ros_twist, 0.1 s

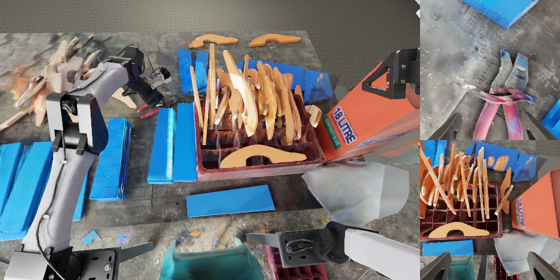R 272 -357 443, 50 -1 -87, -2 -100 0, 92. L 576 148 25, 20 -36 -91, -82 -57 5, 69. Camera 63 2 688, 42 -8 -90, -8 -100 5

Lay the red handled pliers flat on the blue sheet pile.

right_twist: {linear: {x: 0.000, y: 0.000, z: 0.000}, angular: {x: 0.00, y: 0.00, z: 0.00}}
right_gripper: {position: 0.092}
left_twist: {linear: {x: 0.004, y: 0.004, z: 0.021}, angular: {x: -0.01, y: -0.04, z: 0.02}}
left_gripper: {position: 0.069}
